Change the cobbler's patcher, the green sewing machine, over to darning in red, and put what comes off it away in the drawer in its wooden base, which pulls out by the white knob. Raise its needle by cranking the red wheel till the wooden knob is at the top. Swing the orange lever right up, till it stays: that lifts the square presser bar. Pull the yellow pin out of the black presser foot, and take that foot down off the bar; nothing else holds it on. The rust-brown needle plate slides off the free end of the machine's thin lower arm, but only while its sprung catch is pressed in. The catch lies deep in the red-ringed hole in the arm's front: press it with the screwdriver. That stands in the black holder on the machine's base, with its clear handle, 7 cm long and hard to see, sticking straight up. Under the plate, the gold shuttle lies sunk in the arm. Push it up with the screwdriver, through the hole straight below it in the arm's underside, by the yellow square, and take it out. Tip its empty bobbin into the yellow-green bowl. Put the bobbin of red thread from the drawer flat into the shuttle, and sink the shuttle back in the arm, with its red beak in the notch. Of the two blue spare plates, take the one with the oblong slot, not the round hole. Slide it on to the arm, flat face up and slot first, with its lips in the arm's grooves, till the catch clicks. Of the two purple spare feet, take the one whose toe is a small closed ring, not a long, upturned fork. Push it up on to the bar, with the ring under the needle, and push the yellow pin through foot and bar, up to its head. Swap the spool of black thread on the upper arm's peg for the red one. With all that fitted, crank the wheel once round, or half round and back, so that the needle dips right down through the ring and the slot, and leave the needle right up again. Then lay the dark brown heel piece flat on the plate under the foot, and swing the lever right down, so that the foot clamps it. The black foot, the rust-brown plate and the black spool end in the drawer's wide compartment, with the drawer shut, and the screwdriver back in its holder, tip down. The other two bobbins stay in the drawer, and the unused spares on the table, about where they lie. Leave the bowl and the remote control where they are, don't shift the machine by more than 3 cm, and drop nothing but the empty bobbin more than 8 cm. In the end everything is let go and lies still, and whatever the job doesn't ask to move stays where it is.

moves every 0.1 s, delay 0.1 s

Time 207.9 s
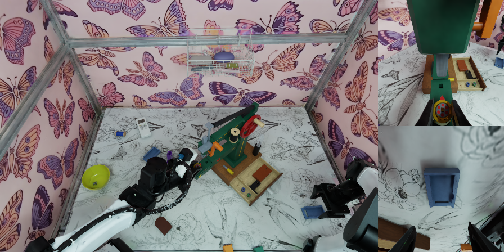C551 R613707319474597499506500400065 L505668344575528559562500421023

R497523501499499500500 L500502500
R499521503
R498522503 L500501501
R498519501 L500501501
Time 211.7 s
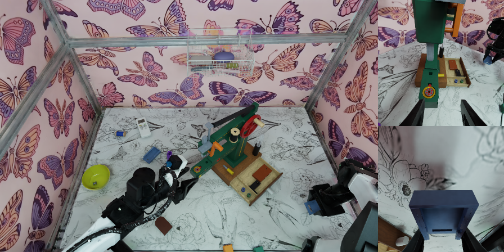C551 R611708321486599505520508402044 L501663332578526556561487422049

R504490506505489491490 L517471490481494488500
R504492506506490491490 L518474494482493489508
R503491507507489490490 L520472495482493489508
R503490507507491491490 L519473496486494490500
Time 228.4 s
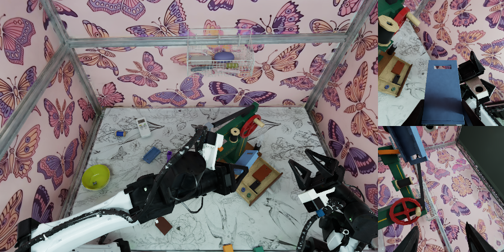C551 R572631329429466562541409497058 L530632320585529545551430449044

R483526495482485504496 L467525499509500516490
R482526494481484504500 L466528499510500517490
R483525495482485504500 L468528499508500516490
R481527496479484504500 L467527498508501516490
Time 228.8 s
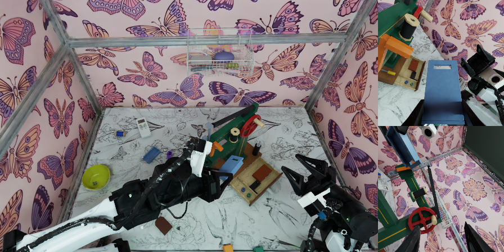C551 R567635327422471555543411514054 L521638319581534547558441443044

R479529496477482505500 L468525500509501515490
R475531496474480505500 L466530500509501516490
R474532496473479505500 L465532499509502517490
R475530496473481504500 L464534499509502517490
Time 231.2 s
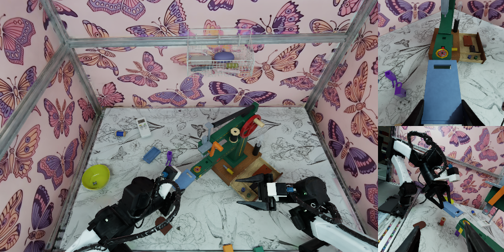C551 R532655315401489499502470595054 L488673328561547563572500431044

R492507496491495497500
R494505497493496498500
R497501496496497499500
R498502497497498499500
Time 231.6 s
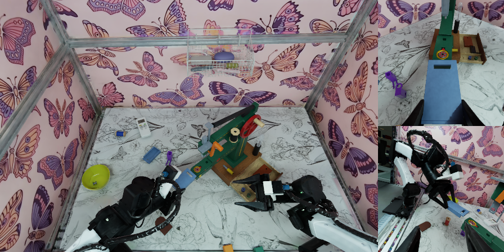C551 R531657315401490497499476597054 L489673328561547564572500431044

R498502497498498499500
R498502497
R498502497
R499502498
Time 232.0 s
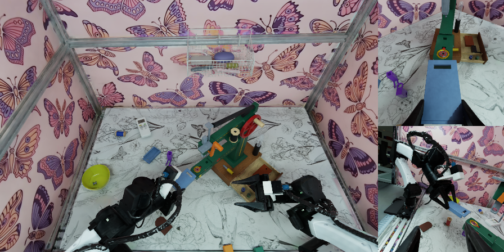C551 R530657314401490496498477597054 L488673328560547564573501431044

hold
hold
hold
hold
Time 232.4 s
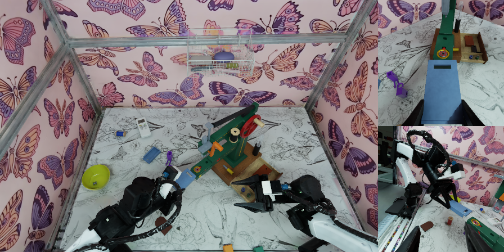C551 R530657314401491496498479598054 L488673328560547564572501431044

hold
L502501501498501500490
L503502502497501501490
L505503503497501501490
L506501504497501501490
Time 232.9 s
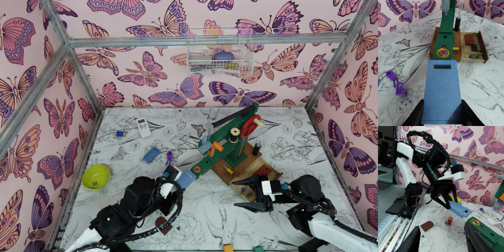C551 R530657314401491496498479598054 L489674328560549564572501431044

L505498504
L505494504
L505491504
L505491504501500497490
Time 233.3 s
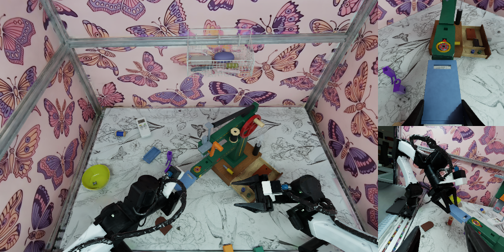C551 R530657314401491495497479598054 L489677329558553562572501431044

L505491504501501497490
L504491503
L504491503
L505492502
L505491502
L505492502
L505492502
L505492502
L501492499
L496492497
L496488496
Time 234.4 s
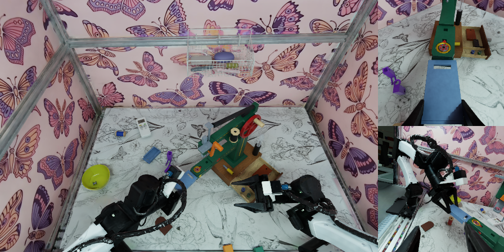C551 R530657314401491495497478598054 L489677329558552562572501431044

L495487496
L498490497
L499491499
L500495501
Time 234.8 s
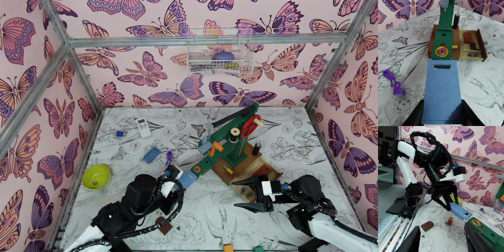C551 R530657314401491495497478598054 L489674328561550562571500430044

L501496501
L501499501
L501498502
L501497502
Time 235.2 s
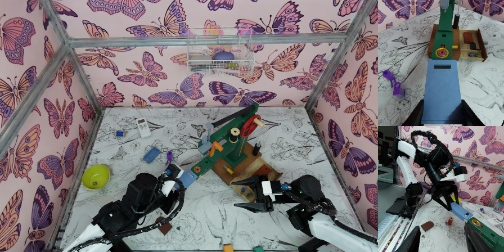C551 R530657314401491495497478598054 L490674329560551561571500430044

L501497502
L502498502
L501499502
L500499502
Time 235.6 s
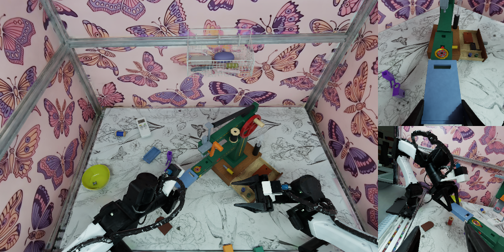C551 R530657314401491495497478598054 L490674329561551561571500430044

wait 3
L499499501
hold
L500500501
L500501502501499501490
L501502503
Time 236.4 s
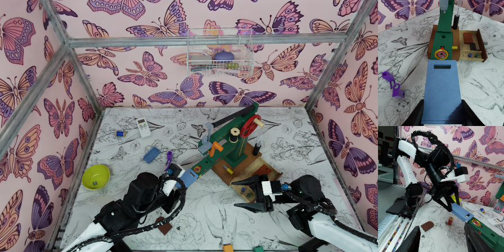C551 R530657314401491495497478598054 L490674329561550561571500430044

L502502503
L502502504
L501502504
L500502504
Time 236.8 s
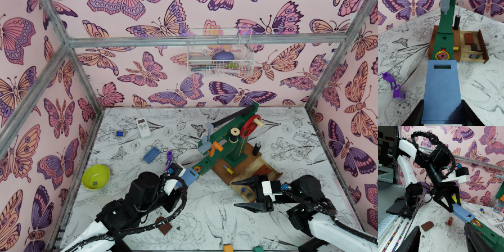C551 R530657314401491495497478598054 L491675330560550562572501430044

L499501503
L499501503
L498502504
L500501504501501501490
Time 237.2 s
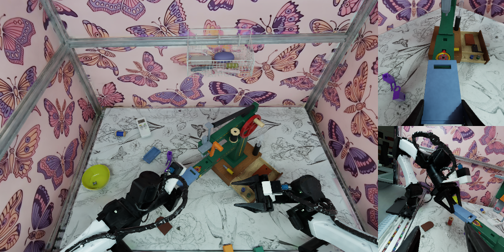C551 R530657314401491495497478598054 L491675331560550562572500430044

L501501504501502501490
L500501503
L499501502
L498501501
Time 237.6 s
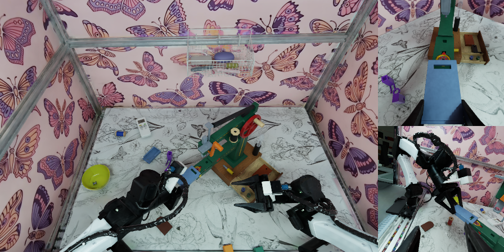C551 R530657314401491495497478598054 L492675332561549562571501429044

L498502501
L498503501
L498503501
L498502500
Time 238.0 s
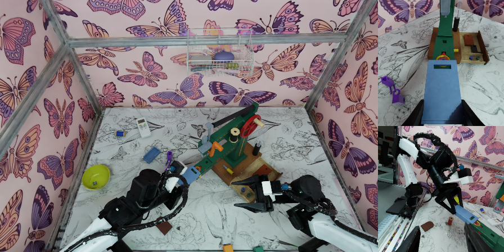C551 R530657314401491495497478598054 L492675332562549561570501429044

L498502500
L498502500
L499502500
L499502500
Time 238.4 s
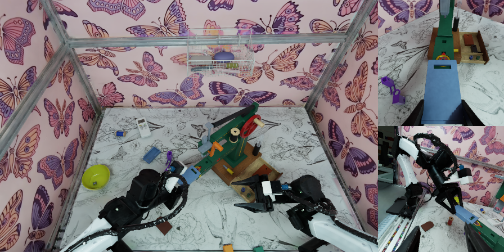C551 R530657314401491495497478598054 L492675332562549561570501428044

L499502500
L498501500
L499502500
L499502500
L499502500
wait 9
L500501501499502501490
L501501503499504501490
L504500505499505500490
L506500506500506500490
L509500507501506500490
L512499508501505500490
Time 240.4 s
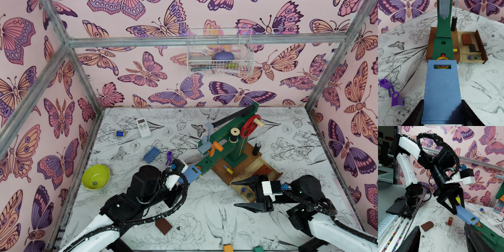C551 R530657314401491495497478598054 L493675334564550558567501426044

L515499510501504499490
L516499511501503499490
L517499511
L517499511
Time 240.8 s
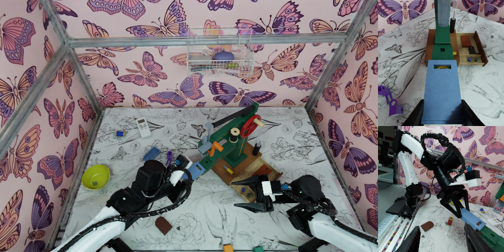C551 R530657314401491495497478598054 L496674337565550557565501424044

L513499507
L511500507
L509501506
L508500506
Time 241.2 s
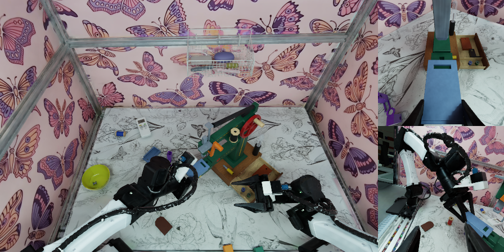C551 R530657314401491495497478598054 L500674340566550556564502424044

L508500505
L508499505
L509499506501500498490
L509498506
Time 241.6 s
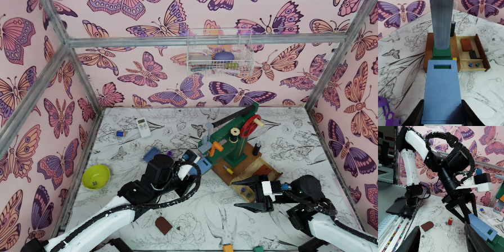C551 R530657314401491495497478598054 L502674341565551556564502424044

L507498504
L506498503
L504498502
L504498501
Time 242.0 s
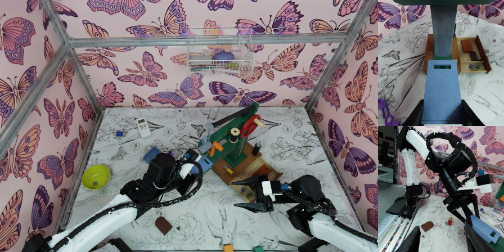C551 R530657314401491495497478598054 L503674342565550557565502424044

L504498501
L505498500
L504498500
L503498501
L503498501
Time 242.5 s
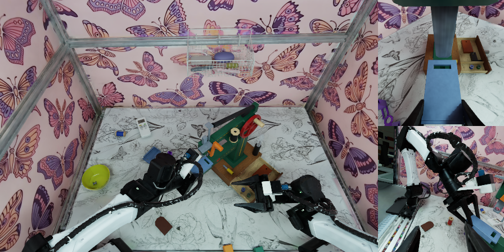C551 R530657314401491495497478598054 L503674343565550557565502424044

L500499499
L498499498500500500490
L496500497
L494501495
L495501494
L495501494
L496501495
L497501495
L497501495
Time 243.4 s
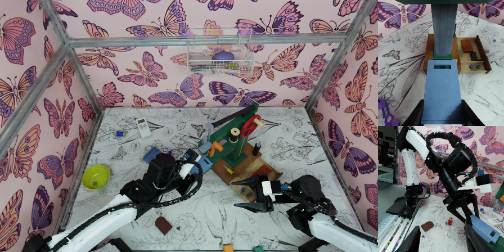C551 R530657314401491495497478598054 L503674342565550557565502424044

L497501495
L497501495
L497501495
L497501495
L499501496
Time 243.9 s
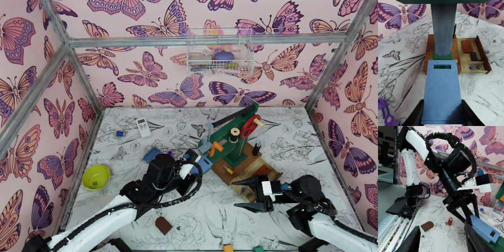C551 R530657314401491495497478598054 L503674342565549557565502424044

L501501497
L502501499
L503501500
L503501501499501500517
L503501501499501500517
L503500501499501500513
L504498499
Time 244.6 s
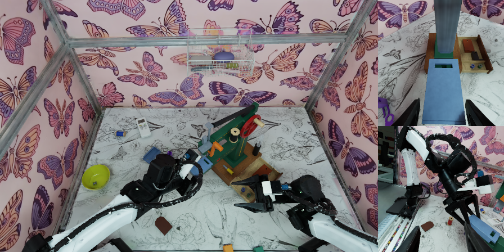C551 R530657314401491495497478598054 L503675343565550558566502425059

L505497499
L504496499
L504496500
L503495500
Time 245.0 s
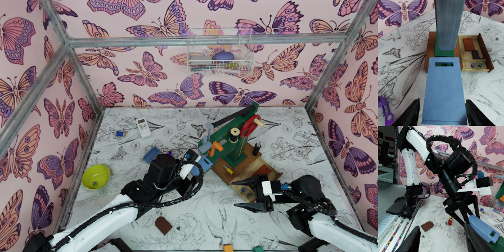C551 R530657314401491495497478598054 L502676343564551557566502425059

L504495500
L503494500
L502496500
L501498500
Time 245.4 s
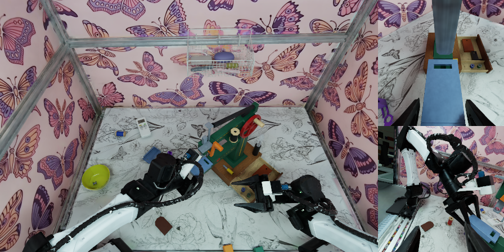C551 R530657314401491495497478598054 L503675343565551557565502424059

hold
hold
L489497492
L479494484
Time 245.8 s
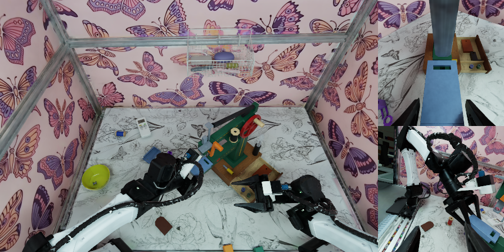C551 R530657314401491495497478598054 L503675343565550556565501424059

L467497479499498501500
L459508477497497503500
L460532489493495507491
L464548500490494509491
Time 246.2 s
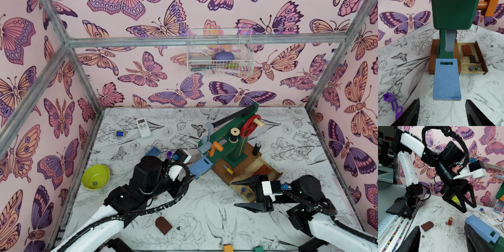C551 R530657314401491495497478598054 L495668339565545561567502426058

L469553508489493509495
L474550512491493507492
L477546515493493506493
L481540518496493505500
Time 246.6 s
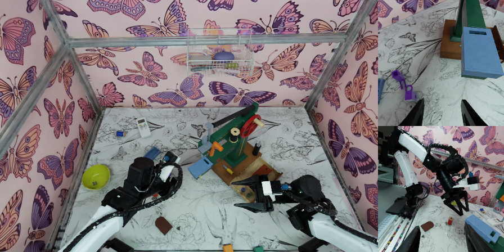C551 R530657314401491495497478598054 L485681342556556561574499433046

L481538522498494504500
L481536523499494504500
L481533522500494503500
L489521514501497502500
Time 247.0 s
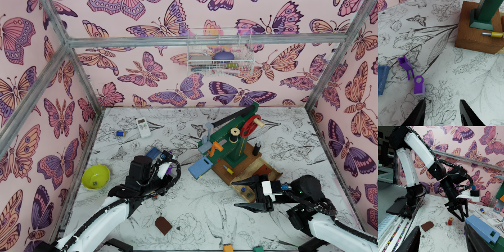C551 R530657314401491495497478598054 L478693349548562562580499440044

L491517511502498501495
L491516510502499501495
L489520509500498502500
L490521506
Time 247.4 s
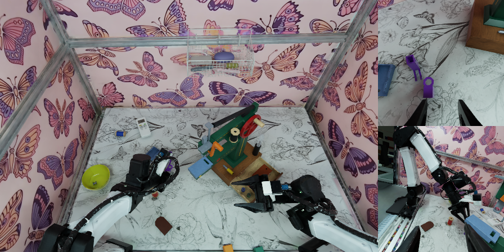C551 R530657314401491495497478598054 L475697355545562564582499443040

L493516503
L493514501
L493514500500500501500
L493515499
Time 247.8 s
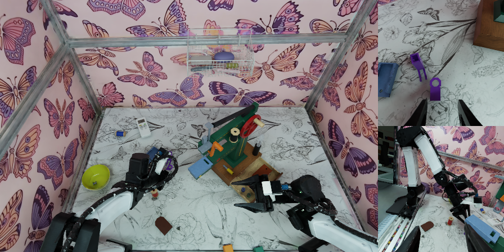C551 R530657314401491495497478598054 L473700357543563565583500444040

L494516499499499502500
L494516499
L494515498
L494513496
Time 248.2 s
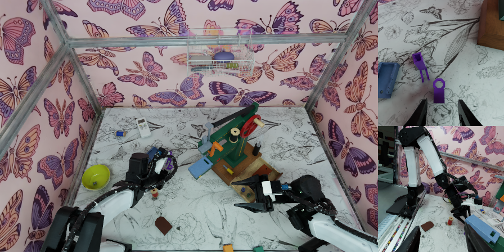C551 R530657314401491495497478598054 L473702359543563565583500445040

L495511495
L496510494
L496510493
L496511493
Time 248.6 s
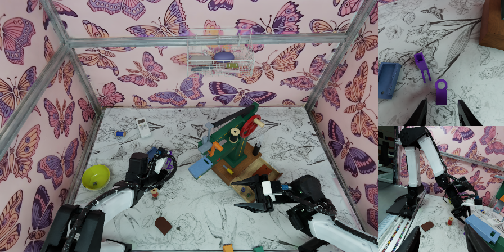C551 R530657314401491495497478598054 L472703359542562566584501445040

L497509494
L498505497
L499502499
hold
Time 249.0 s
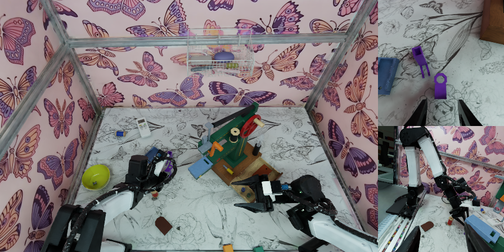C551 R530657314401491495497478598054 L471705358542564565583501445040

hold
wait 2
L502507503
L504512506
L504513506
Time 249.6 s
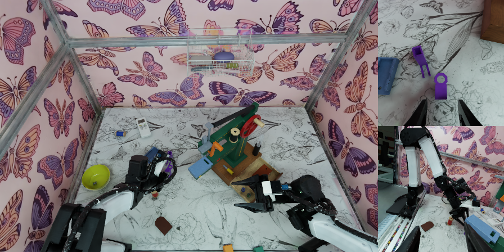C551 R530657314401491495497478598054 L471706358542564565583501445040

L505509506
L505505508
L505504508
L505504506
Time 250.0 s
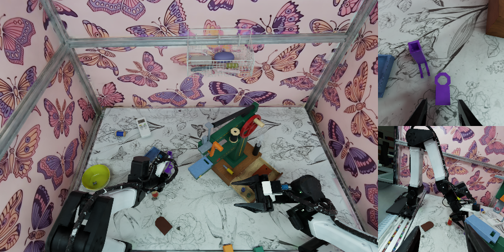C551 R530657314401491495497478598054 L472711360542565564584501445040

L505503505
L505503505
L505505505
L504505504
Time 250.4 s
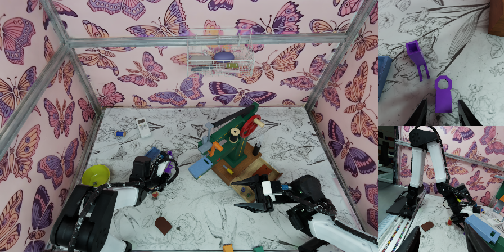C551 R530657314401491495497478598054 L472713361542564564583501445040

L504502503
L503499502
L503498502
L503499501
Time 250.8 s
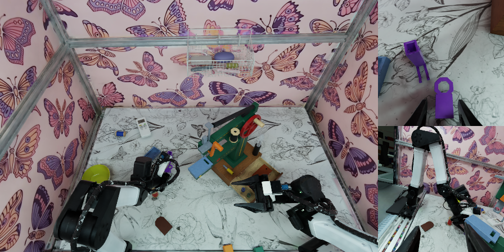C551 R530657314401491495497478598054 L473714362542564565583502445040

L503500500
L503500500
hold
hold
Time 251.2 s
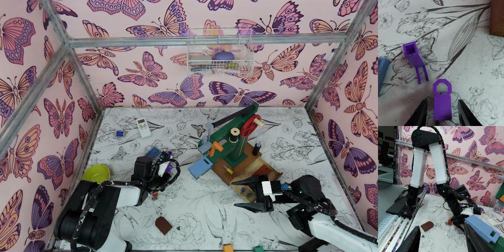C551 R530657314401491495497478598054 L473714362542564565583502445040

L500500501499499499469
L500500501500499499469
L500499500500500500484
L500499500500500500492
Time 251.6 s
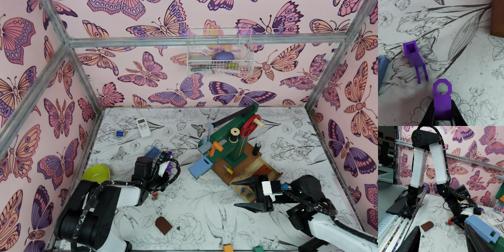C551 R530657314401491495497478598054 L473714362541564565584501446018

L500499500500500500492
L500499500500500500492
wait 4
R491498500 L500485500
R482497499 L500471500
R480496501 L502458495502504498490
R482497506 L505451491505508496490
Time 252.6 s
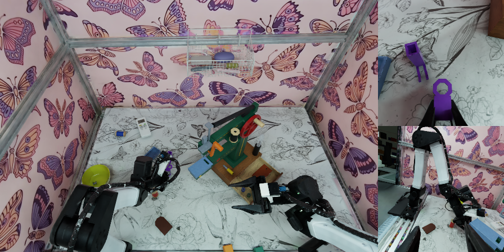C551 R528657312401490493495478597054 L473712361541564564584500446018

R487500509498504500500 L506460484503510496490
R491501508498504500500 L509468476502513495490
R495500507499503500500 L511469473503515495490
R498498505 L514466470505517494490
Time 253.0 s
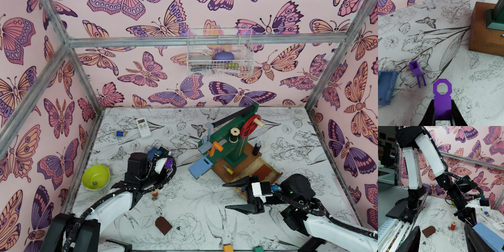C551 R523657312401491493495479598054 L475697358548558566581501441018

R499497504 L517467466506518494490
R499498504 L518471463506518493490
R499498503 L516480467504516495490
R499498503 L516486467502516495490
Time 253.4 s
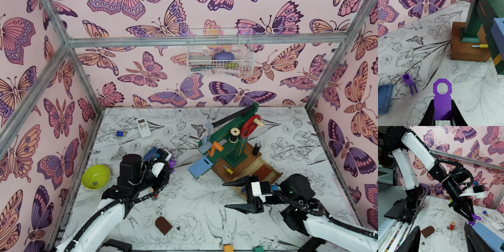C551 R523657313401491494496479598054 L479684349561547563571502430018

R499498502 L518488467502516496490
L522485463503518495490
L524481460505520494490
L522484465505518494490
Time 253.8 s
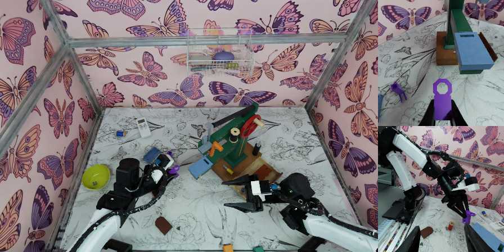C551 R523656314401490495497478598054 L484677341572541557561502421018

L523484466505518494490
L525483466505519494490
L523483469505518495490
L524480470506518494490
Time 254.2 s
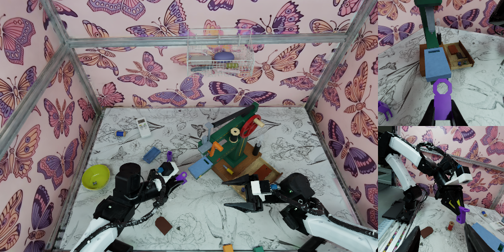C551 R523656314401490495497478598054 L490671333581533548549505413018

L525476471508519493490
L522477477507517494490
L521472480509516493490
L521468482511515492490
